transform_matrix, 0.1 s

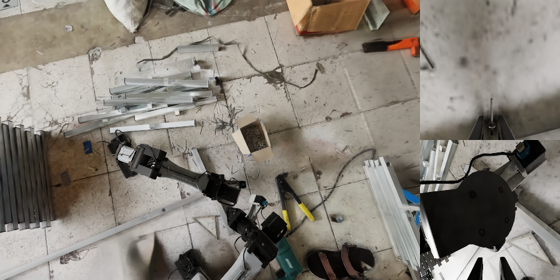R 255 -138 202, -12 64 -76, 27 -72 -64, 19. L 281 -51 14, 18 -8 -98, -46 -89 -1, 17. Camera 229 -34 1169, 11 16 -98, 84 -54 0
right matrix: 0.956 0.270 -0.117 0.255 0.280 -0.716 0.639 -0.138 0.089 -0.644 -0.760 0.202; gripper: 0.019
left matrix: 0.869 -0.462 0.179 0.281 -0.455 -0.887 -0.082 -0.051 0.197 -0.011 -0.980 0.014; gripper: 0.017

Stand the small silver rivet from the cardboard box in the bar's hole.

right matrix: 0.956 0.269 -0.117 0.255 0.280 -0.716 0.639 -0.138 0.088 -0.644 -0.760 0.202; gripper: 0.020
left matrix: 0.869 -0.461 0.179 0.281 -0.453 -0.887 -0.087 -0.050 0.199 -0.005 -0.980 0.011; gripper: 0.016
